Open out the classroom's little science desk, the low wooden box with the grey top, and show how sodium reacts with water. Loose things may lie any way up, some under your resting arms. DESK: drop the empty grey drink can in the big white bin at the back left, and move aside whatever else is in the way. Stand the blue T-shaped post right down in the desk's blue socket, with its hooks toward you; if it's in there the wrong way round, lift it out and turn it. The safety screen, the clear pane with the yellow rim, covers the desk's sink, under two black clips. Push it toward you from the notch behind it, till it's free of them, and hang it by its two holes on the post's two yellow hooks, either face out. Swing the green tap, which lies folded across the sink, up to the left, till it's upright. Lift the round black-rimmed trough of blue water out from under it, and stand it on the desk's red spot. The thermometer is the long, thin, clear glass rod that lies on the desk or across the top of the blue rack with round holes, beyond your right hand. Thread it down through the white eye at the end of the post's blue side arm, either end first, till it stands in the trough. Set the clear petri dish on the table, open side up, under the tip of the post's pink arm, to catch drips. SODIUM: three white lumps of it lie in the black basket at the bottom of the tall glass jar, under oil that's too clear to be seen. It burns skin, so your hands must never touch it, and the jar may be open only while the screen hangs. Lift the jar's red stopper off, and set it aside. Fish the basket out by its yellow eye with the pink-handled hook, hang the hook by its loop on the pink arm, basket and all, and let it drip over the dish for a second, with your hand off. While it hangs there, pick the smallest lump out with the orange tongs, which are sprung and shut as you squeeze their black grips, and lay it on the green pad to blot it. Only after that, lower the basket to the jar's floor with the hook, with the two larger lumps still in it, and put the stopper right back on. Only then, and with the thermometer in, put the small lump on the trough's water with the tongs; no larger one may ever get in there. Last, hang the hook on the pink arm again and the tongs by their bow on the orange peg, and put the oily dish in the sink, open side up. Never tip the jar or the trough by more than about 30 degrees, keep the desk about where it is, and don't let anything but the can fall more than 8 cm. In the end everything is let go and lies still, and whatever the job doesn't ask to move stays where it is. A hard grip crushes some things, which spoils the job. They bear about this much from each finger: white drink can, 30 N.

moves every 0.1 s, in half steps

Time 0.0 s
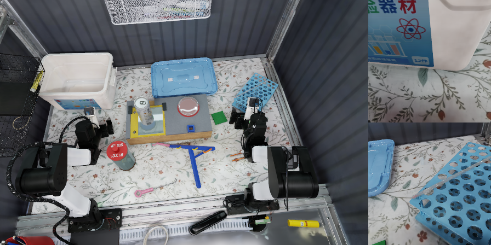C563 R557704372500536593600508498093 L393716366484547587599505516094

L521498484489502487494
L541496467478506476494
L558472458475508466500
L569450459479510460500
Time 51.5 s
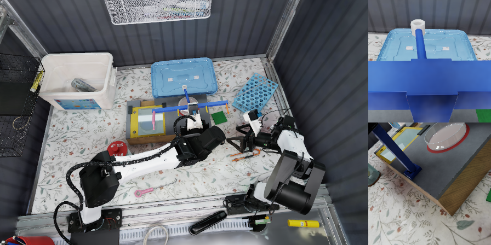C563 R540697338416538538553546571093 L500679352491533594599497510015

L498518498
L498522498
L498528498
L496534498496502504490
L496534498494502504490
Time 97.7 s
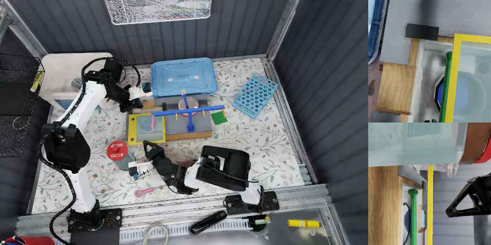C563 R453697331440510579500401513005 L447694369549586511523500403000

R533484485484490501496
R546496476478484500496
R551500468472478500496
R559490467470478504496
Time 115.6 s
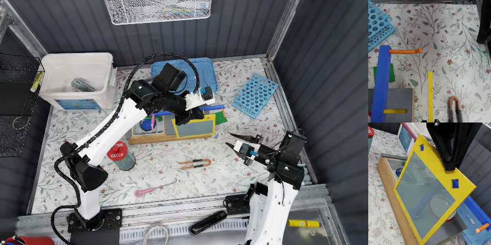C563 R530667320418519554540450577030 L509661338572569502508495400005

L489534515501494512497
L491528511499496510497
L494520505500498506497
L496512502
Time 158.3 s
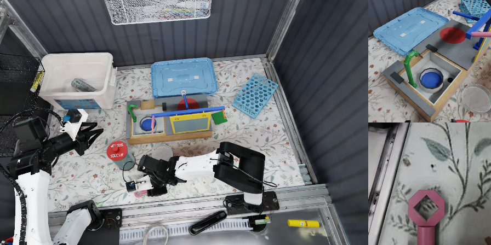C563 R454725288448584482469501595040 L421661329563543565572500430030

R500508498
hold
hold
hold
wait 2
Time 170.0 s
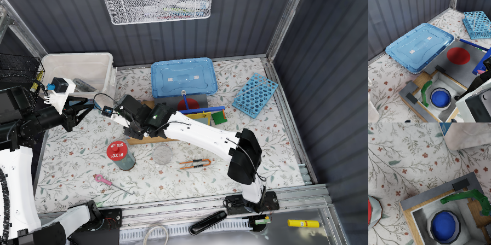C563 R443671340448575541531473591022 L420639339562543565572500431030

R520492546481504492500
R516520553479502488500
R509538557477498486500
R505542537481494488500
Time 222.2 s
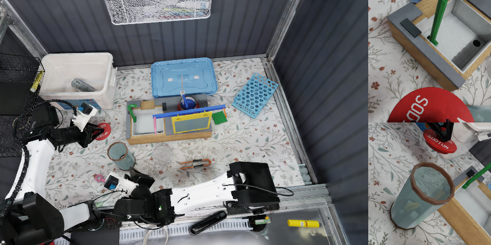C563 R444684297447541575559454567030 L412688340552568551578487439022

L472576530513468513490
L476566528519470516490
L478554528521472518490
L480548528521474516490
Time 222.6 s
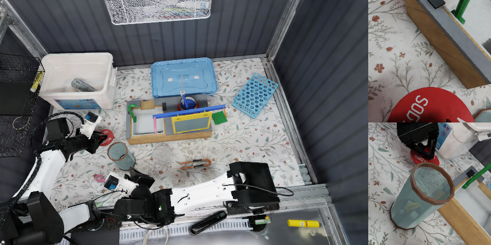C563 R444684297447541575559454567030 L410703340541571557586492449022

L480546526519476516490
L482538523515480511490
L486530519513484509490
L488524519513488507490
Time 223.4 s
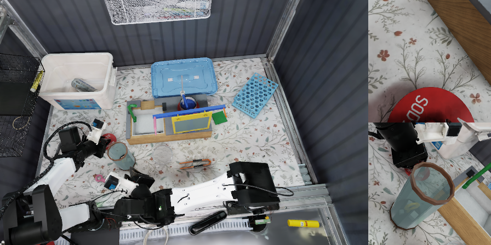C563 R444684297447541575559454567030 L408715341530571563591499458022

L495524512508498503490
L495518512508498503490
L495514508508498503490
L498514504506498502490
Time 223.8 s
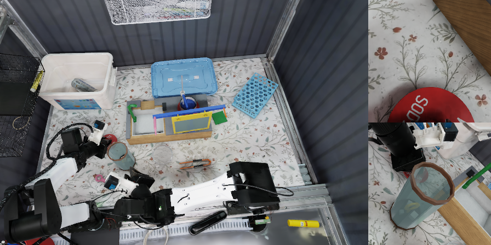C563 R444684297447541575559454567030 L408718342530571564591499458022

L498518500
L498520498502498500490
L498522498
L498514500
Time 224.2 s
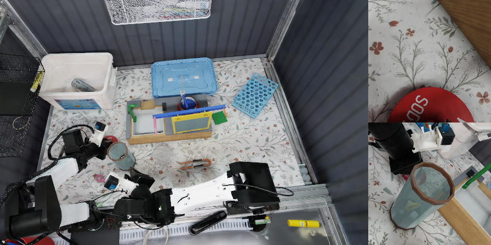C563 R444684297447541575559454567030 L409721341530572563591499458022

L498508502
L498504502
L498504504
L498504502
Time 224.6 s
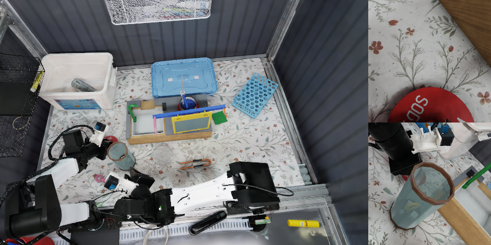C563 R444684297447541575559454567030 L408721341530571563591499458022

L498504502
L498504502
hold
L498502502500498500529
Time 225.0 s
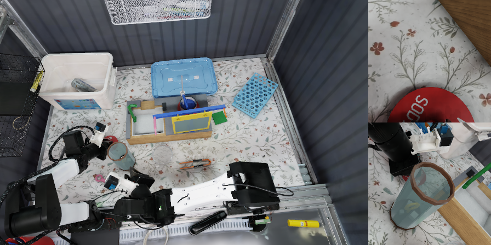C563 R444684297447541575559454567030 L408721342529570565591500459026

L498502498498500500529
L498502498498500500520
L500502496
L502502496
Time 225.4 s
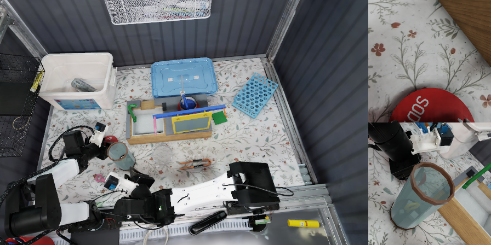C563 R444684297447541575559454567030 L408721342529570565591500459050

L500502496
L500502496
L500502496
L502502496
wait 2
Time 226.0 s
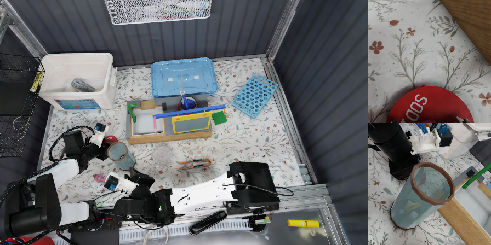C563 R444684297447541575559454567030 L408721341530571564591499459050

hold
hold
hold
L499492486494502500500
L500488470490502499500
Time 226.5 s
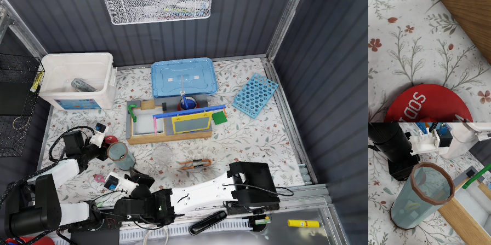C563 R444684297447541575559454567030 L409722340530572563591499459050

L499472460488502497500
L495460459490500497500
L488458447487494493500
L489460433481490488500
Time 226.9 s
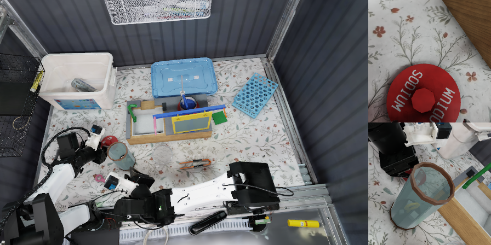C563 R444684297447541575559454567030 L407716334528574561592496462050

L484464422479484486500
L481466418477478486500
L483466434481476486500
L488464451483474489500
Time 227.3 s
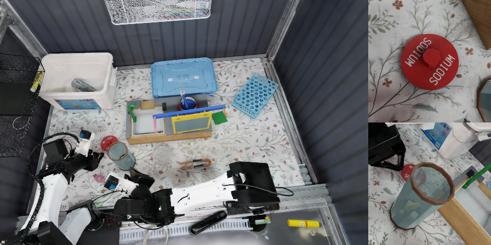C563 R444684297447541575559454567030 L402711324524577559596491473050

L497474464477470486490
L500484470471464486490
L500494470465458485494
L502496470463456485500
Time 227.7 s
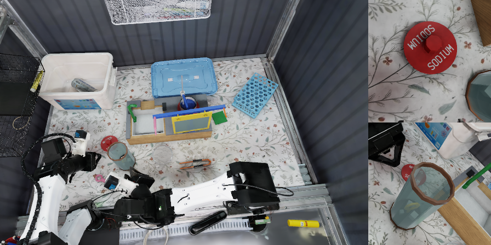C563 R444684297447541575559454567030 L402707320520583552598482490041

L500496470463454487500
L498498470463452487500
L499500468463452487500
L497498466463452487500
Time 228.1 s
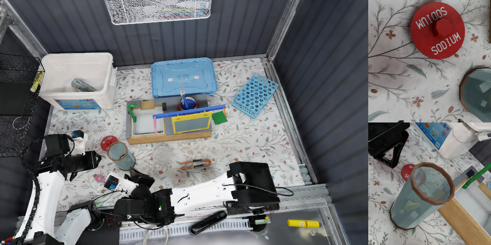C563 R444684297447541575559454567030 L403707316516590541596476513041

L499498466463452489500
L499496468463452489500
L501496466463452489500
L501496464461452489500
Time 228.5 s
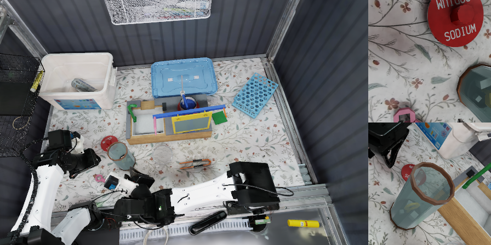C563 R444684297447541575559454567030 L403706313514595529590475537041

L503496464461454489500
L503496462461454489500
L503496460461454489500
L505496458461454489500
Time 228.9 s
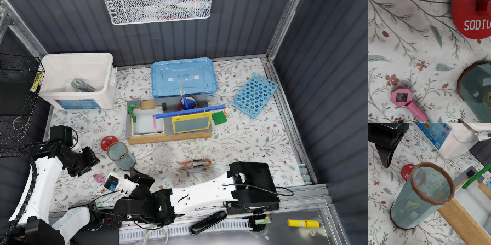C563 R444684297447541575559454567030 L404706310515597517578478558041

L505496458461454487500
L507494458459454487500
L507494458459456487500
L509492459461458487500
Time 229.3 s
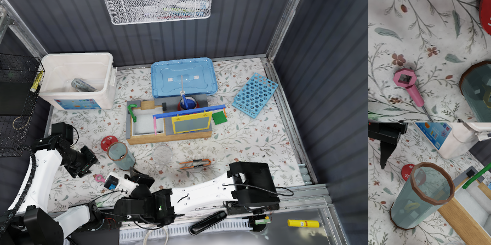C563 R444684297447541575559454567030 L404705307518598505564484575041

L509494461467464489500
L511492461469466489500
L513490461469468487500
L513490461467466487500
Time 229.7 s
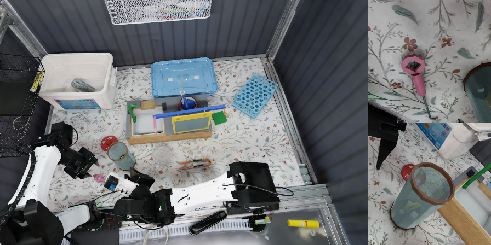C563 R444684297447541575559454567030 L405705304522598498552491585041

L513490467473474490500
L510492471477480490500
L506492476479484492500
L506494478481486492500
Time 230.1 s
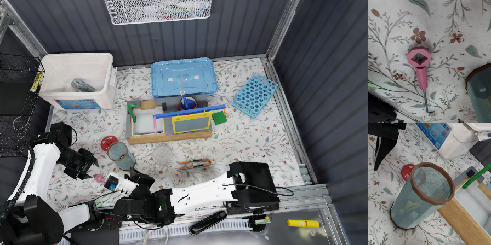C563 R444684297447541575559454567030 L405705303524597493545495589041

L506494478485490493500
L508492479486492495500
L508492477486494495500
L508492479486494495500
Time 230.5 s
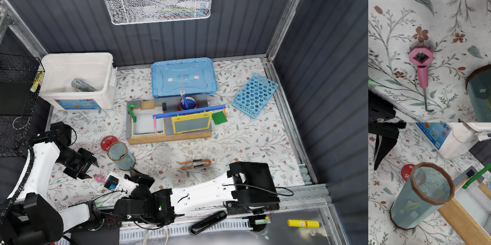C563 R444684297447541575559454567030 L405705302526596492542496590041

L508494481488496495500
L505496486492498497500
L503498490
L500498496
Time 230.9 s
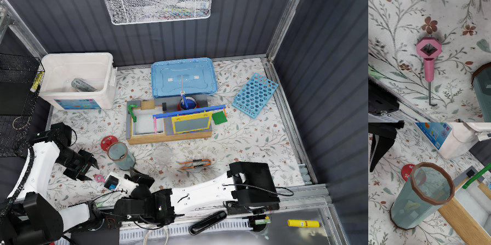C563 R444684297447541575559454567030 L406704300527596488541500591041

hold
hold
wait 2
L503530510506498500500
L506558521512496503500
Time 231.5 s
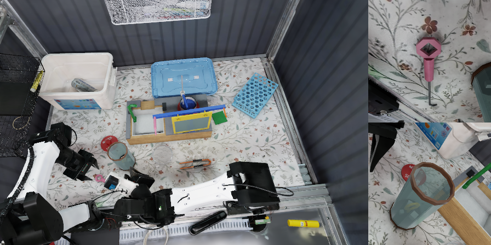C563 R444684297447541575559454567030 L406705300527596489540499591041

L508558521510496503500
L511562513508498501500
L513560511508500501500
L514554503
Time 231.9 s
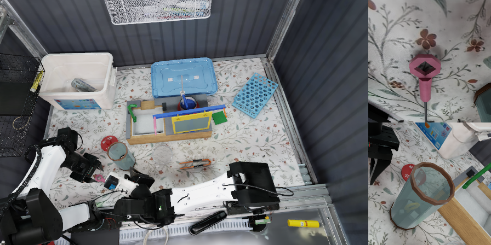C563 R444684297447541575559454567030 L407713301527596491539498592041

L514546501
L512542503504500500500
L510534501
L510534501
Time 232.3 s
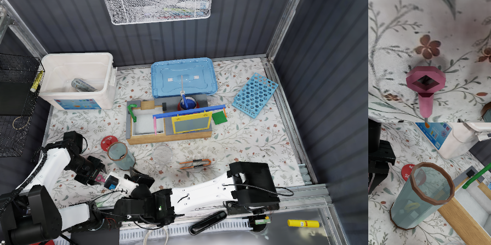C563 R444684297447541575559454567030 L409719300527596490538499592041

L510532503
L510532501
L510530497
L510526495500504500500
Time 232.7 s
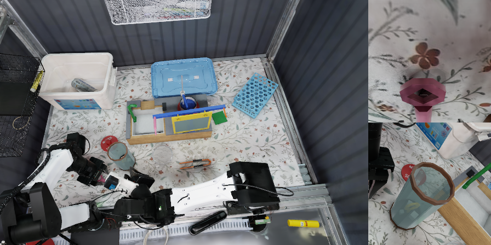C563 R444684297447541575559454567030 L410722300527596490538498592041

L511524491
L509524489
L509522487498502500500
L507518491
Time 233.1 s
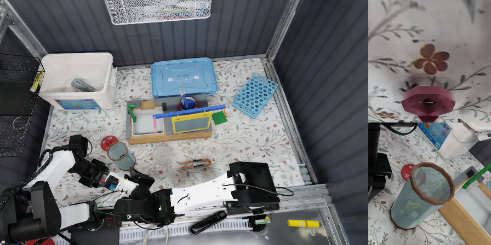C563 R444684297447541575559454567030 L411725298527596489539500592041

L506512496
L504512496
L504510494
L504510494
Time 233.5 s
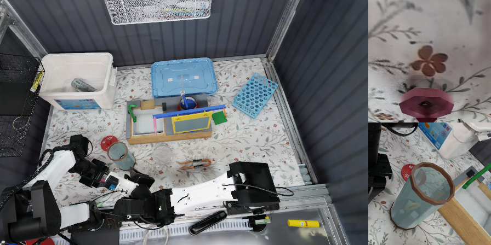C563 R444684297447541575559454567030 L411725298527596489539500592041

L504510494
L504508496
L502504498
L502502500500500500460
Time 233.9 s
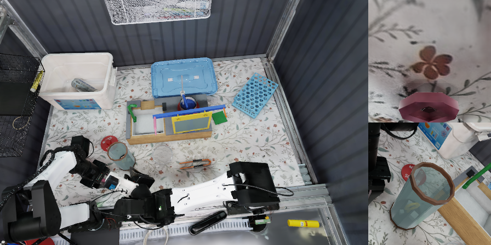C563 R444684297447541575559454567030 L411726298527596489540500592029

L502502500500500500460
L500500500500500500483
L500500498500500500487
L500500498500500500487
L500500498500500500487
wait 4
R500492498505502506500 L501482486494502500490
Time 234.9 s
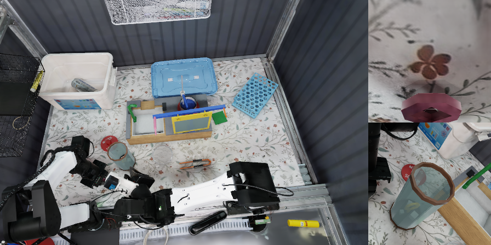C563 R444684297447540575559454567030 L412726298527595489540500592014

R498482494511502513500 L502462474488502499490
R503490490513502511500 L500434480494504502490
R511502489514502505500 L496412496504508504490
R512504497510502503500 L495410512519518510490
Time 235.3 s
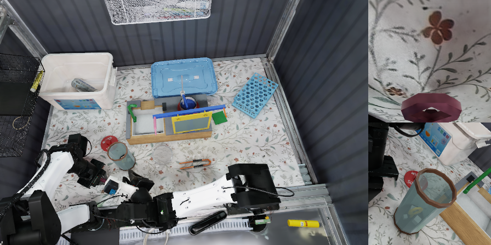C563 R444683294444535575560454566030 L412718297527596490541498591014

R512502503508504501500 L495420512525526514490
R511500507506504500500 L493428507529532518490
R509500507506504500500 L491428509532534521490
R509500507 L491426515536536521490
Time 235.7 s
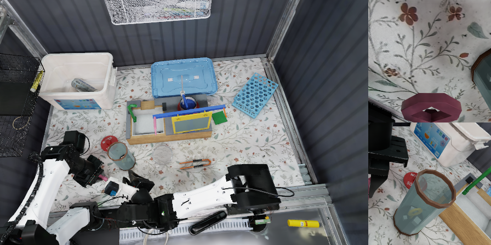C563 R444683294444534576560454565030 L413707299520598502554487583014

R511502507 L490424519538536523490
R510502505 L490424523538536523490
R506498502 L492422525540536523490
R502496502 L492420527542536523490
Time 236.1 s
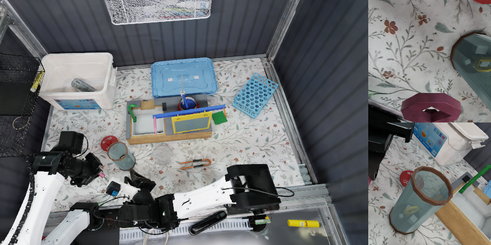C563 R445684295445533577561452563030 L413697300514598517568478570014

R502496500 L492418529544536524490
L491414531546536524490
L491412533546536524490
L493410534548536524490
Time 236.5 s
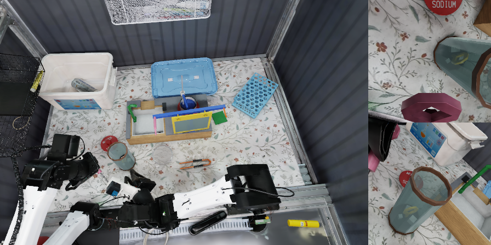C563 R445684295445532577561452563030 L414686302510594534581472552014

L495410536548536524490
L497408536550536524490
L499402538552536522490
L501398540554538522490
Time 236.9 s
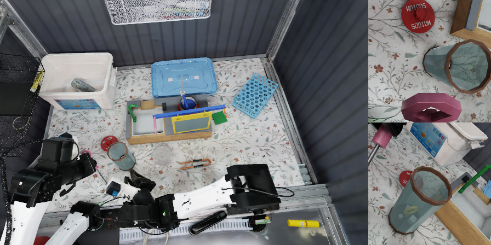C563 R445684295445532577561452563030 L415677303511587548591472531014

L500394544558538523490
L502390548562536523490
L504386550564536521490
L508386553566534521490
